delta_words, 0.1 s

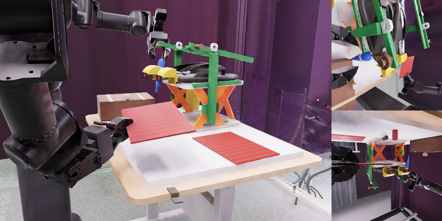R -101 227 753, 52 -15 84, -9 -99 -12, 5. L -25 84 1293, 8 59 -80, -98 -8 -16, 43. Camera 336, 0 24 97, 100 0 0

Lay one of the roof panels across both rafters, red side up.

R right 17 up 22 away 12 tipaway 3 cw 4 tipright 2 close 5 L right 2 up 6 tipaway 3 cw 2 tipright 2 open 19
